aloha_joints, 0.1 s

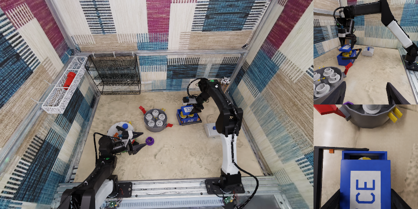R joints 6 135 132 -84 -30 -93, 454 -176 119, -3 50 -87, 99 14 4, 68. L joints -3 54 8 46 70 0, 206 137 195, 31 -95 0, -95 -31 0, 63. Camera -113 60 882, 63 -1 -78, -3 -100 -1
[-0.048, 0.944, 0.140, 0.807, 1.213, 0.007, 0.68, 0.104, 2.359, 2.298, -1.471, -0.517, -1.620, 0.74]

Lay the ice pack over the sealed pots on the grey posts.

[-0.048, 0.944, 0.140, 0.807, 1.213, 0.007, 0.69, 0.105, 2.371, 2.302, -1.474, -0.510, -1.620, 0.58]
